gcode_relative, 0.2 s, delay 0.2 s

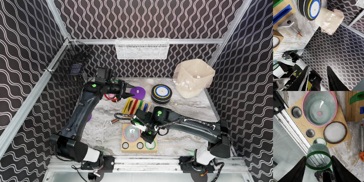R 110 0 181, 2 12 -99, 87 -50 -4, 54. L 303 82 341, 22 -87 -43, 60 -23 77, 39. Camera -130 56 870, 63 1 -77, 1 -100 -1

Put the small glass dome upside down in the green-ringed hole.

T1 G91 G1 X0.0 Y-0.5 Z-9.4 A-0.2 B0.0 C0.0 S14.0
T2 G91 G1 X0.0 Y0.0 Z0.0 A0.0 B0.0 C0.0 S39.5
